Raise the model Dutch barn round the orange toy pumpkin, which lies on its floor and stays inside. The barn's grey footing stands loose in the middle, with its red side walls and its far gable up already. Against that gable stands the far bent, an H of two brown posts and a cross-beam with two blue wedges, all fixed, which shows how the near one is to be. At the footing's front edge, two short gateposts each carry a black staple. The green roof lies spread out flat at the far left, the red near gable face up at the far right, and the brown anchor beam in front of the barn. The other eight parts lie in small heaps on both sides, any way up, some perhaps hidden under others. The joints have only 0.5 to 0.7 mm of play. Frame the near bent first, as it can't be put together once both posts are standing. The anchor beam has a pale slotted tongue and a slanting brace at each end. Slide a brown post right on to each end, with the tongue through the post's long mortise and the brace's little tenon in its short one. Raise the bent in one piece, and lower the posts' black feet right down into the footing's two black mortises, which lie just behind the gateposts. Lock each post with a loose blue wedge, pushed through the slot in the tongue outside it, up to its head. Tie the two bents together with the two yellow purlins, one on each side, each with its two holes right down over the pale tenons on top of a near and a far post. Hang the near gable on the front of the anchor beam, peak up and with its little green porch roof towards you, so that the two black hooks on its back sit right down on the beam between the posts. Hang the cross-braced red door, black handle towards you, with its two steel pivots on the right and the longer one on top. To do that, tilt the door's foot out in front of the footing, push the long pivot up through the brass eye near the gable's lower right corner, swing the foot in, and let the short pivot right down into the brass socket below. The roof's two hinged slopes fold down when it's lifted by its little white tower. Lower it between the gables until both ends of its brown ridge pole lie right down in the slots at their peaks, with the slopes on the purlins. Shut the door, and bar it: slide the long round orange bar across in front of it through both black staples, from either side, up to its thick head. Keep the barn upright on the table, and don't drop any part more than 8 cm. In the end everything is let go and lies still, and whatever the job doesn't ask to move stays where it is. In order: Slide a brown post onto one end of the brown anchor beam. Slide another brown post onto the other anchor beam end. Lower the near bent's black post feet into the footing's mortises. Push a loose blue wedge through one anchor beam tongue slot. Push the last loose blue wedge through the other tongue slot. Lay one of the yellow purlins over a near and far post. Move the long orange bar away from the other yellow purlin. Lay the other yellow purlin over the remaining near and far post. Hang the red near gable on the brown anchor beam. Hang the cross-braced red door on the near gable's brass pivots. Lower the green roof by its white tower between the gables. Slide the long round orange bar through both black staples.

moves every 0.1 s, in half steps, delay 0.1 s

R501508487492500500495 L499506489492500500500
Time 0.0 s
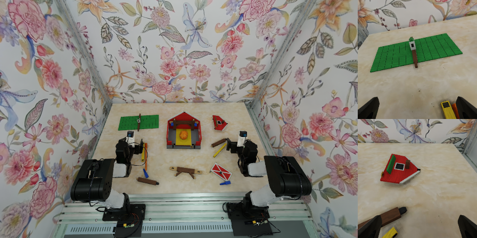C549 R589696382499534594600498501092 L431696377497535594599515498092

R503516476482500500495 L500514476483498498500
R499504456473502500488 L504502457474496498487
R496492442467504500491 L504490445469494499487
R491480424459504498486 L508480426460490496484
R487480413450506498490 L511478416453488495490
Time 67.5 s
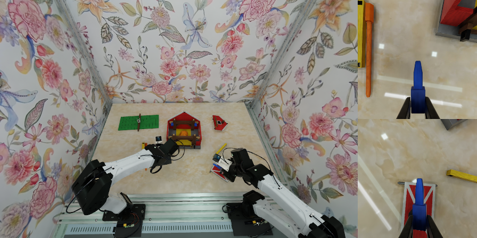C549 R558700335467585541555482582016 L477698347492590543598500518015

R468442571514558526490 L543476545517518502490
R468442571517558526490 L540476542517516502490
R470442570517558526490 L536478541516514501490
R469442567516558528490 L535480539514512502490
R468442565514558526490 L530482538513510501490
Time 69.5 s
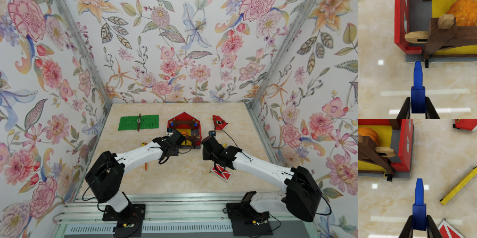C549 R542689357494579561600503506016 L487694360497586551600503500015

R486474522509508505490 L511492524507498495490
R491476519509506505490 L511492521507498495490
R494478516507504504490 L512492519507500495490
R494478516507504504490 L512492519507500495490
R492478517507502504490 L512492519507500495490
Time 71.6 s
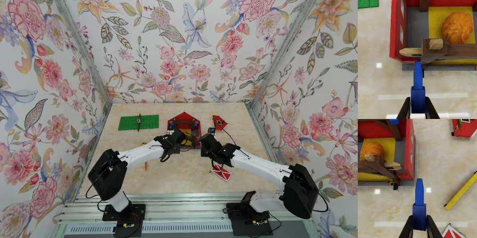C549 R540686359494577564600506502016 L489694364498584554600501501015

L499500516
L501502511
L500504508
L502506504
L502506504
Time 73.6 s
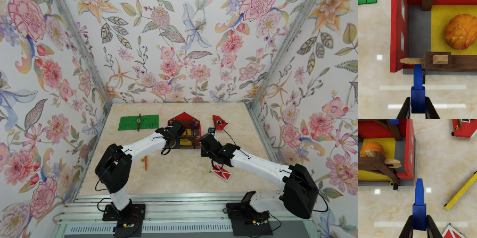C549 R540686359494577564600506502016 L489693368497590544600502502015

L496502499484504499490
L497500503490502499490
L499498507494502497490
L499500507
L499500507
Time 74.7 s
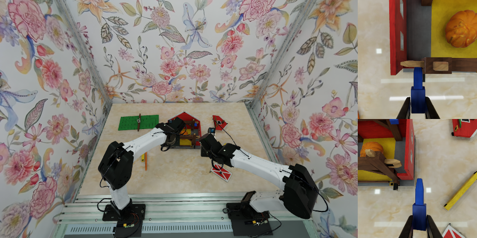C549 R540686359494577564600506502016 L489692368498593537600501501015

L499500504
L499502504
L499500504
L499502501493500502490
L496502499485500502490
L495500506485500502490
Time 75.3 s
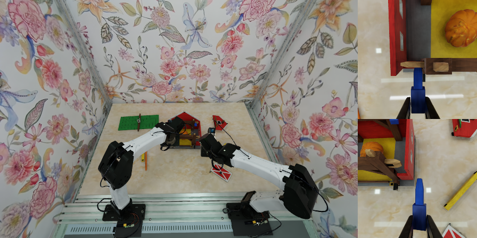C549 R540686359494577564600506502016 L488692369499594535600501500015

L496498510486500501490
L497500494487502502490
L497500492490502502490
L497500494493502502490
L498500493494502503490
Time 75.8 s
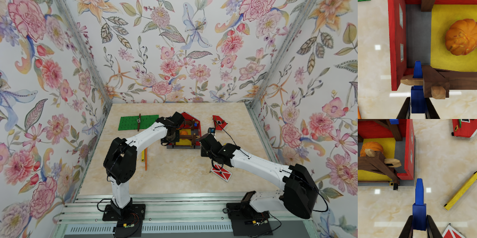C549 R540686359494577564600506502016 L488691373499595531600500501015

L498500496494500503490
L497500497494500503490
L499498501
L499498507
L499498507
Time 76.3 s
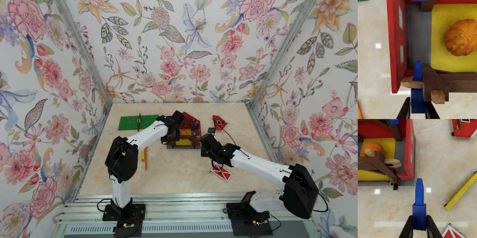C549 R540686359494577564600506502016 L488691374499596529600501500015

L499498507
L499498507
L499500507
L499500507
L500498506
L500500506
L500500506
L500500506
L500500506
L500500506
L500500506
L500500506
L500500506
R497500500 L500498497503500500505
R493500502501500501490 L501494490
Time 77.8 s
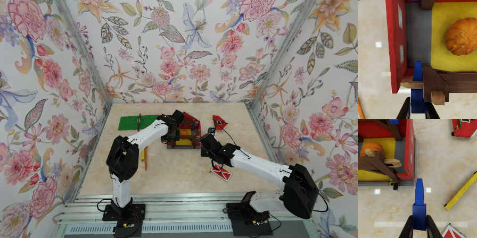C549 R540686359494577564600506502016 L488691374498596528600502500015

R487502502503500503490 L502496486501502499514
R482504502 L505496483501502499506
R475504501503502506490 L503498476499502499507
R470504500503502506490 L497502459492502500500
R470502503505502507490 L495498452490502502500
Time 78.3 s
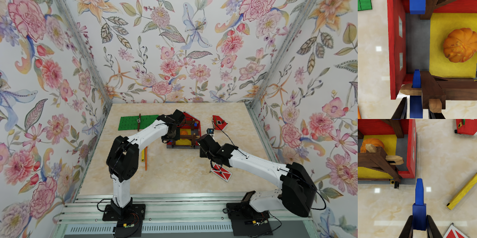C549 R538688359494578563600506503016 L489691376498595532600502501024

R471498506505502507490 L494492446489502501500
R472494507506502508490 L498472439489502501500
R471494509506502508490 L499452432490502499500
R471490509506502508490 L499438421490502499500
R471490509507502507490 L503428413490504496500
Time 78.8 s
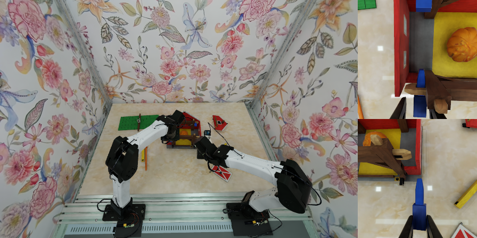C549 R535690358493578562600507503016 L488690375496594533600503502025

R472488510507500507490 L488444411487502494500
R474486511507500507490 L470464414484500494500
R475486513507502507490 L449496413483500492500
R474486511507502507490 L437522411478500491500
R475488510506502508490 L429536412477500490500
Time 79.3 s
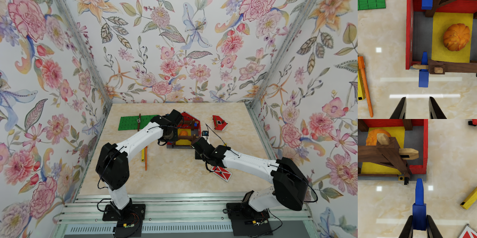C549 R532692358492578562600507504016 L484682368499594535600500504025

R476486511506500508490 L435532417480502487500
R479486511506500508490 L443528416482506487500
R479486511505500507490 L446526416482506487505
R479488511505500507490 L446530416481506488505
R479488511505500507490 L458528421480508490500
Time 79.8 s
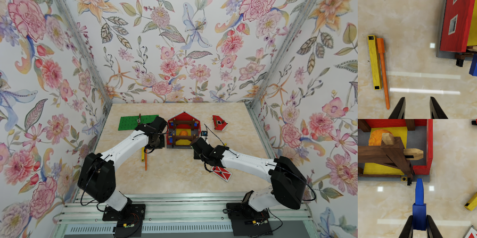C549 R531692359492578562600508504016 L468688361499595531599497511029

R481488512505500507490 L461528421480508490500
R482488514506500505490 L463528421481508488500
R482488514506500505490 L463530421481506488500
R482488514506500505490 L469528426481506488500
R484486515506500505490 L482526433482508490500
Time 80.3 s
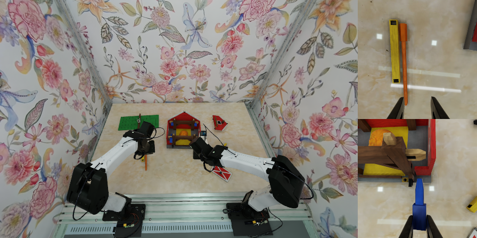C549 R530693359492578562600508504016 L455693354499596528599497516030

R485486516504500504490 L490526437484508488500
R487484518506500505490 L496526439484508488500
R487486518505500507490 L500524443484508488500
R488488516504500504490 L507522447485508489500
R488488516 L512522448485508489500
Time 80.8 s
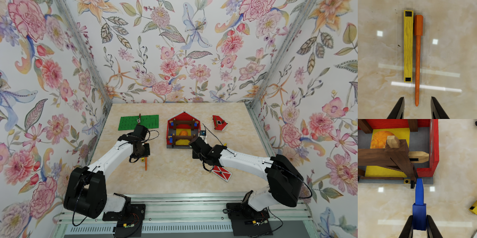C549 R529693360491578562600508504016 L449697352499596526598496518030

R490490518 L514522448487508488500
R490488518504500504490 L515520451487508488500
R490488518504498504490 L517520451485508489500
R490488518504498504490 L520520454485508489500
R488486516504498504490 L520522451485508489500
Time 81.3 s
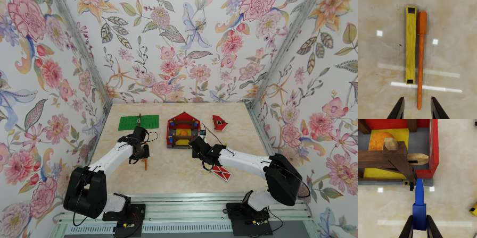C549 R529694361492578562600508503016 L448700352499596527598496518030

R487486515503498506490 L519524447482508490500
R488486513503498506490 L517522445481508491500
R486488512503498506490 L519518447481508491500
R488488511 L519516447481508491500
R488490508 L519516447481508491500
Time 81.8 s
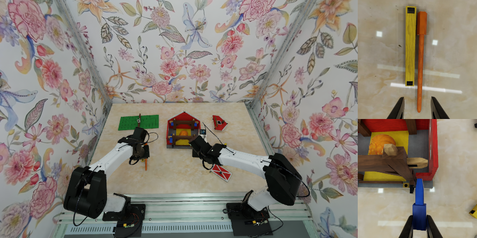C549 R529693362492577563600509503016 L448701352499596527598495518030

R492494506 L519516447481508491500
R497498503 L519516447481508491500
R499500501 L516512452483508492500
L512506463487506494500
L510500477493506496500
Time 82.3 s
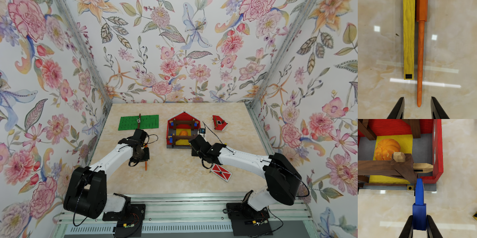C549 R528692363490577563599510504016 L449703347502598522598494518030

L505500486
L501500493
hold
hold
hold
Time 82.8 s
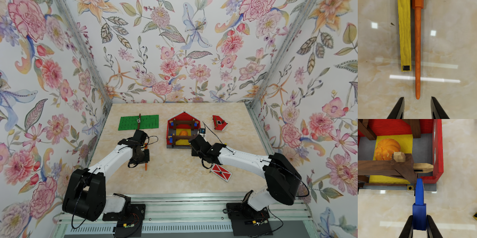C549 R528692363490577563599510504016 L450703345504598519599493516030

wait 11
R500500503
R499500507
R498500511
R498500514
R499500516
R499498516
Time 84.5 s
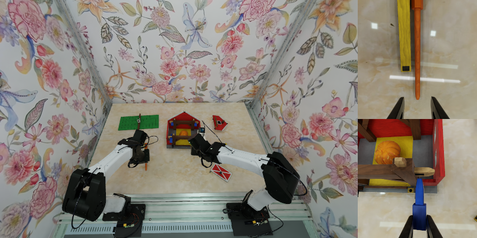C549 R527692365490577563599510503016 L450703345504598519599493515030

R498498514
R496500510
R497502506
R499504504
R499504504
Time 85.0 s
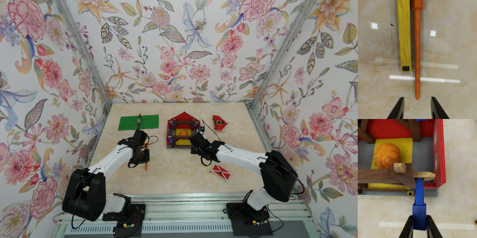C549 R527692366490577563599510503016 L450703345504598519599493515030

R499506504
R501508501
R503510500499500499490
R506512497494500497490
R508512494490498496490
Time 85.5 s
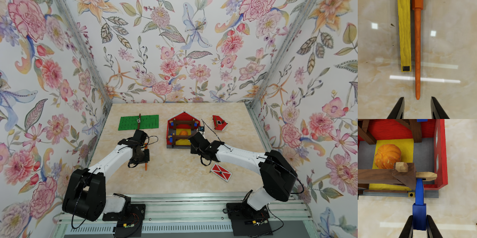C549 R527693367490577563599510503016 L450703345504598519599493515030

R508510494487498496490
R508508494484498497490
R507508493484498497490
R508508491483498495490
R509508490480498495490
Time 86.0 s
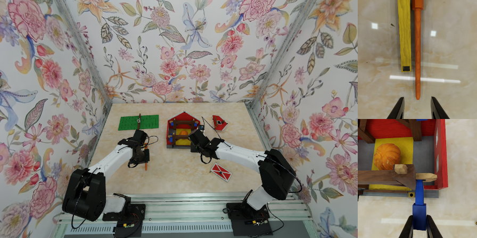C549 R527692368490580560599511503016 L450703345504598519599493515030

R511508488480498495490
R511508491477498495490
R511506494477498495490
R509502502481498497490
R508496510487500499490
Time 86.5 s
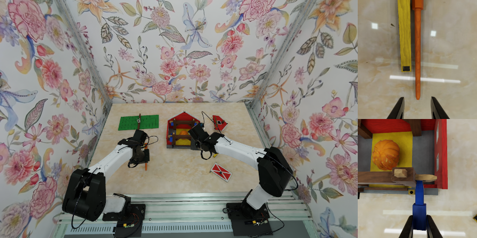C549 R527691368490585551599511502016 L450703345504598519599493515030

R508498510493500499490
R506500508
R507502507
R507502507
R506502505
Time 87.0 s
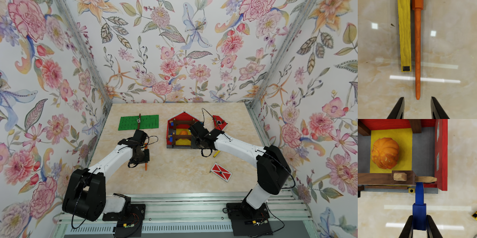C549 R527690368489588547599511502016 L450703345504598519599493515030

R506502505
R506502505
R506502505
R506502505
R507504504494502497490
R509504502487500496490
R508502510484502497490
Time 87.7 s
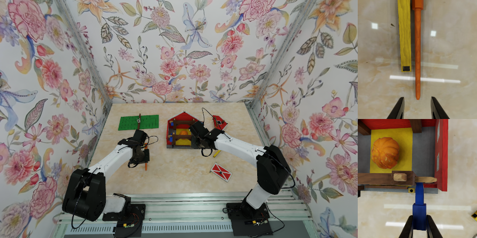C549 R527690369489588546599511502016 L450703345504598519599493515030

R506500514487502496490
R506502511491502498490
R503502508
R505500510
R503500506
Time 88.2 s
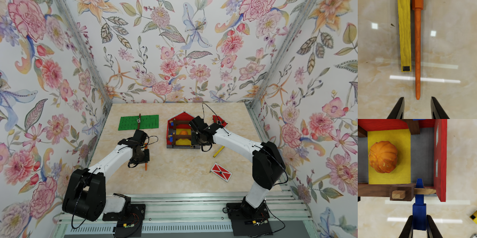C549 R527690372490591540599511501016 L450703345504598519599493515030

R502500507
R502500510
R503498511
R503498511
R502498507
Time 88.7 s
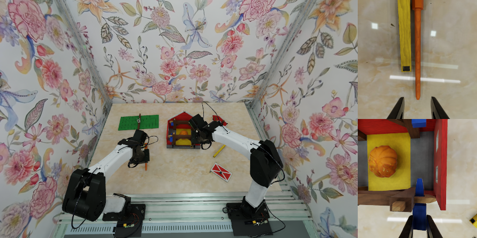C549 R527690374490591540599511501016 L450703345504598519599493515030

R503498506
R502498504
R503498506
R502498504
R500498506
R503498506
R502498504
R502498504
R502498504
R502498504
R502498504
R502498504
R502498504
R502498504
R502498504
R502498504
R502498504
R502498504
R502498504
R502498504
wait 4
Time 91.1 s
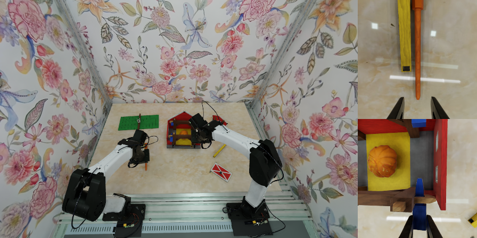C549 R528690375490592539599510501016 L450703345504598519599493515030

hold
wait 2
R498498490501500501504
R498496482501498501500
R498496482501498501514
R498498479500498500506
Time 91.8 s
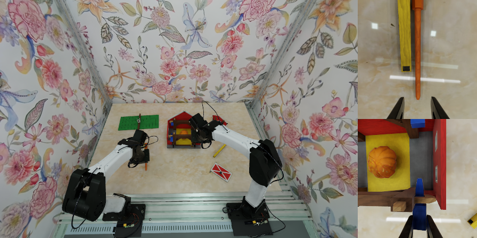C549 R528690375491591540600509500017 L450703345504598519599493515030

R497498476500498500507
R497504462493496502500
R498504452487496502500
R500502446487496502500
R500482438487496502500
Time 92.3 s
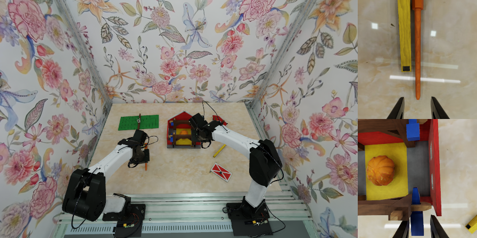C549 R529689378494589545600508498025 L450703345504598519599493515030

R498466431489496503500
R496456418486494504500
R494452411486494504500
R504456420485500505500
R515466430482506505500
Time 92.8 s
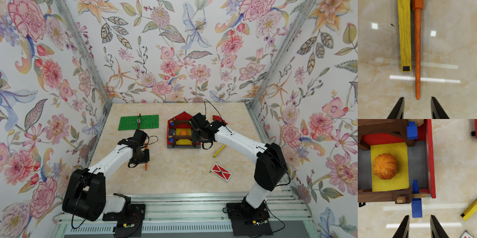C549 R529682373494588546600509497025 L450703345504598519599493515030

R535496440476516505500
R548522444469524504500
R561538453466532505506
R567548458465536506506
R570554455463538505500
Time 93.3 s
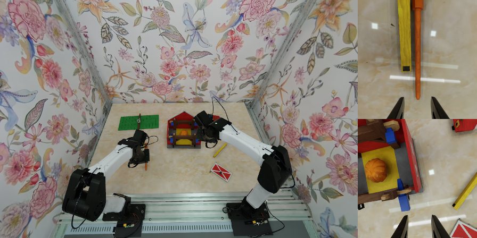C549 R537679372499590544597511480029 L450703345504598519599493515030

R567556453462538506500
R566560451461538508500
R564564450459538506500
R560566449459534506500
R551564446461532508500
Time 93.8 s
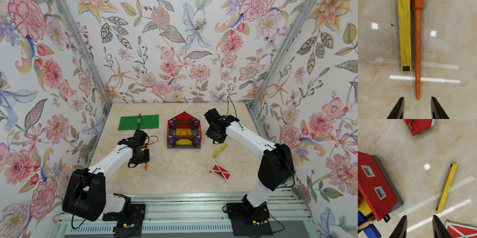C549 R554684376509593536586510451030 L450703345504598519599493515030

R541558446462526509500
R531554447464522510500
R520552448467516510500
R513550447468512509500
R503548446469508510500
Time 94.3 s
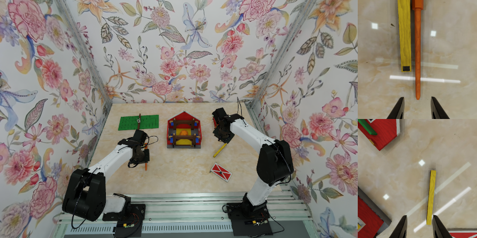C549 R566690377514595527575507434030 L450703345504598519599493515030

R497546446472506510500
R492546447472502510500
R487544448475500510500
R482544451476498511500
R480542450476496511500
